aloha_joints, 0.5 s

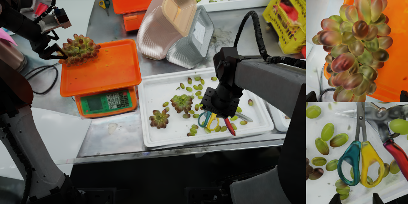R joints 0 97 55 -48 0 28, 272 -213 98, -1 1 -100, -48 -88 0, 36. L joints 19 141 142 -83 21 80, 493 317 203, 25 -30 -92, -88 -47 -8, 93. Camera 50 -29 654, 43 3 -90, -1 -100 -4
[0.334, 2.453, 2.475, -1.448, 0.368, 1.396, 1.00, -0.008, 1.696, 0.959, -0.845, -0.004, 0.485, 0.39]

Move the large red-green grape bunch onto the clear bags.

[0.323, 2.401, 2.328, -1.310, 0.352, 1.378, 1.00, -0.011, 1.693, 0.895, -0.781, -0.002, 0.481, 0.38]
